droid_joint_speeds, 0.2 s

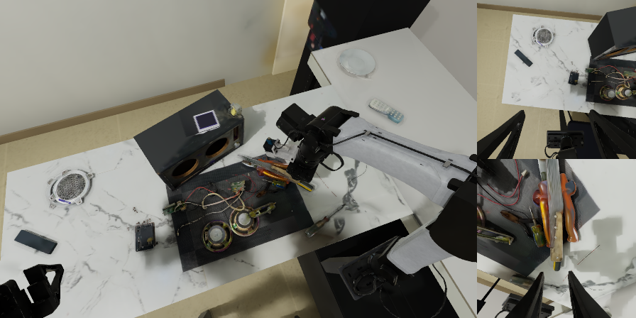R joints 16 104 79 -66 0 -21, 318 -218 89, 0 0 -100, 60 -80 0, 37. L joints 14 78 98 -84 6 12, 278 359 308, 46 1 -89, 0 -100 -1, 95. Camera 171 40 720, 37 -17 -91, -41 -91 0

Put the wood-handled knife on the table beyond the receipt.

[-0.01, 0.01, -0.03, 0.04, 0.00, -0.01, 0.62, 0.00, 0.00, 0.00, 0.00, 0.00, 0.00, 0.00]
